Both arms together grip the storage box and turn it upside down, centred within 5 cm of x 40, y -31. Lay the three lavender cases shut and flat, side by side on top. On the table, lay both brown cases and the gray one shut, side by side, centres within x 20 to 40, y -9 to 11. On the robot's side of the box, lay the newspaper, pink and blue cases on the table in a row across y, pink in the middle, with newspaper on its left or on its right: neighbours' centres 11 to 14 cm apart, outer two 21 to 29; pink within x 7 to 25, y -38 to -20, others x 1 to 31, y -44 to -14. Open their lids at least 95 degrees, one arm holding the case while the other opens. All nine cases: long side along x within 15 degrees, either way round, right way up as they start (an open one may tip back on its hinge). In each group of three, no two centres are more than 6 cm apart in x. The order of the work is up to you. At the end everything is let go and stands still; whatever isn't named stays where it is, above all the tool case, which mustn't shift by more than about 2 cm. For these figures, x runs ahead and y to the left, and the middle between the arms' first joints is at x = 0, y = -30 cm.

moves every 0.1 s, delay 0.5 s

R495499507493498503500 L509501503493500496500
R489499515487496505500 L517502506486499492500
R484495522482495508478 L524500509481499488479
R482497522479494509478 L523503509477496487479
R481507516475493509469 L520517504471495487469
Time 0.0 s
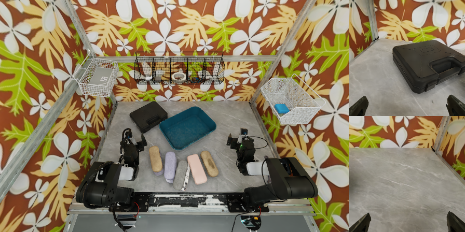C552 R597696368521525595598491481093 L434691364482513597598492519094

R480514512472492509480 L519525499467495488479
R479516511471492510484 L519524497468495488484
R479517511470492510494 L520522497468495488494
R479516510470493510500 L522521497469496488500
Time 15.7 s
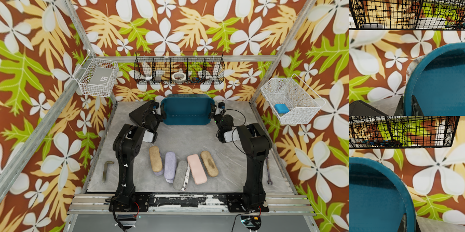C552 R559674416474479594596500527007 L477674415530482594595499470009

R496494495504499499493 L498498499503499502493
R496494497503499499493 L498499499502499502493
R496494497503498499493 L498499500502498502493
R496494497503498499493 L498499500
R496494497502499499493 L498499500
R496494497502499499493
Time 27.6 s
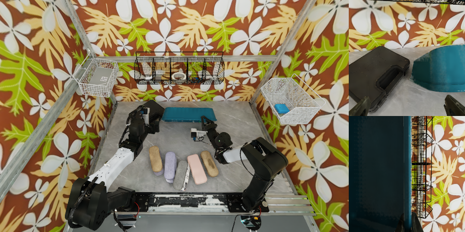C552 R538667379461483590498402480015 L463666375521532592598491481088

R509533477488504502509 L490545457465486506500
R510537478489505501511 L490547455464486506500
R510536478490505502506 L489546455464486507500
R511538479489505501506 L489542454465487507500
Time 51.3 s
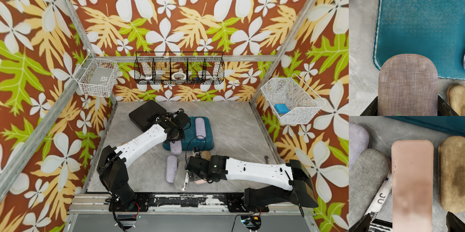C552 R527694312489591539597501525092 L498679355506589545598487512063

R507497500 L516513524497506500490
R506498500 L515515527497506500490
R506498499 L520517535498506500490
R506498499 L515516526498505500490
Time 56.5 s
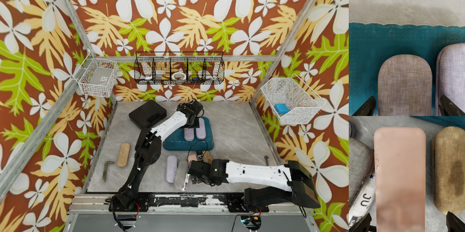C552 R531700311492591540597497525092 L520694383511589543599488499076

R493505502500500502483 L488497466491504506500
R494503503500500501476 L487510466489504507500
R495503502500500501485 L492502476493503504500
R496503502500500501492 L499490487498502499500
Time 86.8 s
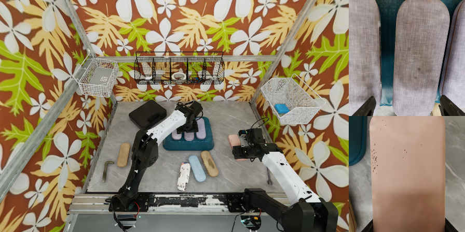C552 R588695337497591542600501505067 L515689368509596526599490505076

L518495471502491499500
L520498468502491500500
L516497474502492500500
L517501473502492500500
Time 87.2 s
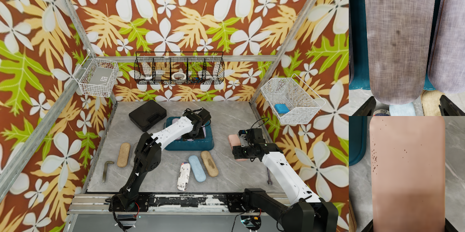C552 R588695337497591542600501505067 L523692358507597525599490510076

L517506472501491501500
L520510470500490502500
L515511476500491502500
L516510476500492502500
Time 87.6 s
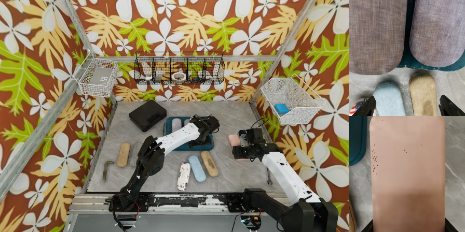C552 R588695337497591542600501505067 L532693347508596525598488514076

L513506479501492501500
L512504482502493501500
L510503485502493502500
L509502487502494502500
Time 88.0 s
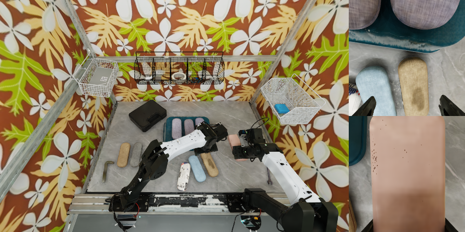C552 R588695337497591542600501505067 L539695338508597524597487518076

L507500490502495502500
L502500491502495502500
L500500492502496503500
L500500492502496503500
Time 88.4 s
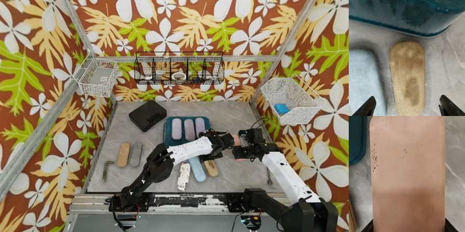C552 R588695337497591542600501505067 L544699331507597523597488522076

L501501492501497503500
L501501492501497503500
L500500493501497503500
L498498494501497503500
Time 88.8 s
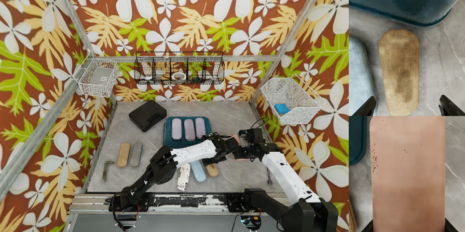C552 R588695337497591542600501505067 L548701328508597523596486525076

L496497495502498503500
L495497496502498503500
L495497496502498503500
L495497497502498503500
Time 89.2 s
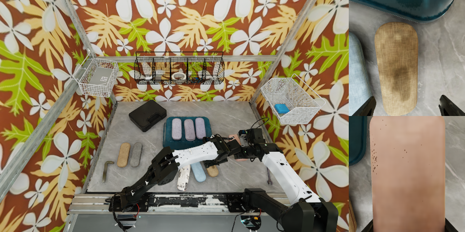C552 R588695337497591542600501505067 L550702326508597523596486526076

L495497497502499503500
L495496497502499503500
L495496497502499503500
L495497497502499503500
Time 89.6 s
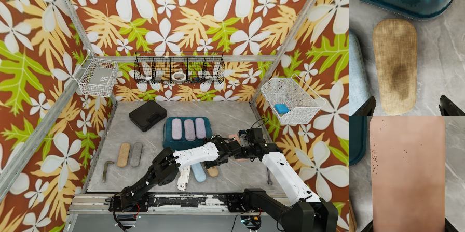C552 R588695337497591542600501505067 L550703325508597523595486527076

L495497497502499503500
L495497497502499503500
L494497497502499503500
L495497497502499503500
L495497497501499503500
L494497498501499503500
L494497498501498503500
L495497498501498503500
L495497498501499503500
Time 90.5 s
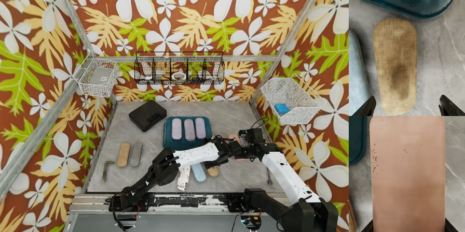C552 R588695337497591542600501505067 L551702325508597524595486527076

L495497499501499503500
L496497499
L496497499
L497496499
L497497499
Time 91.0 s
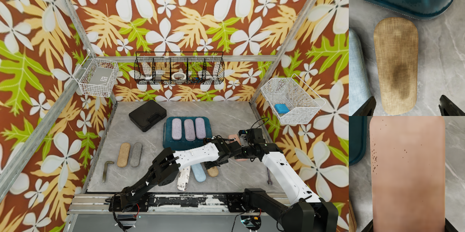C552 R588695337497591542600501505067 L550703325507597524595486527076

L497497499
L496498499
L496498499
L494511500
L491524501
L490533501501498502500
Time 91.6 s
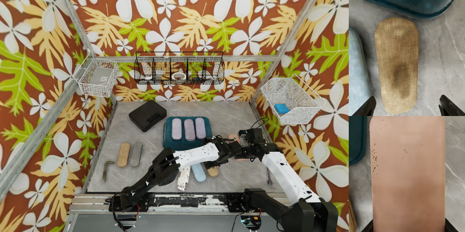C552 R588695337497591542600501505067 L550702325507597524595487527076

L494530501
L502517504503499497500
L503512504503499497500
L502508503503499498500
L501507503
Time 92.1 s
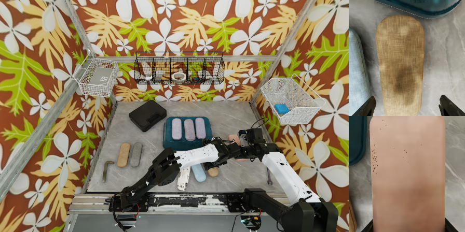C552 R588695337497591542600501505067 L548708324504597523596490527076

L500504503502499500489
L497504502501499501489
L497504501501499501483
L496504501501499502489
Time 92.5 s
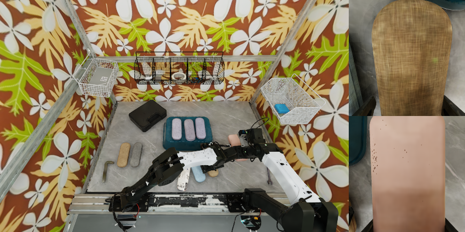C552 R588695337497591542600501505067 L548716324504597523596489528076

L496503501501499502491
L496503501501499502492
L496503501501499502492
L496502501
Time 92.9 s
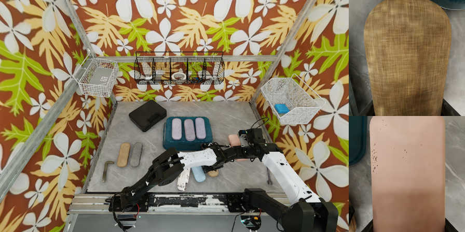C552 R588695337497591542600501505067 L548717324506597524595488527064

L496500501
L495490500
L495479500
L487466495
L479454489501501501490
L468453486
L459453485502502498490
L455459485502503498490
L469470490502503498490
